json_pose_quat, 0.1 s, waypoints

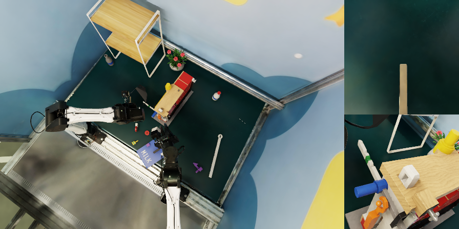R 248 -93 225, 66 67 -34, 75 -55 36, 19. L 270 175 70, 51 40 -76, 60 -80 -3, 13. Camera 183 -180 1007, 18 11 -98, 53 -84 1
{"right": {"position": [0.248, -0.093, 0.225], "rotation": [0.115, -0.678, -0.459, -0.563], "gripper": 0.019}, "left": {"position": [0.270, 0.175, 0.070], "rotation": [0.120, -0.892, -0.292, -0.323], "gripper": 0.013}}

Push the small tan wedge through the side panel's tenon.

{"right": {"position": [0.247, -0.090, 0.228], "rotation": [0.152, -0.574, -0.527, -0.608]}, "left": {"position": [0.250, 0.143, 0.108], "rotation": [0.110, -0.908, -0.234, -0.329], "gripper": 0.000}}
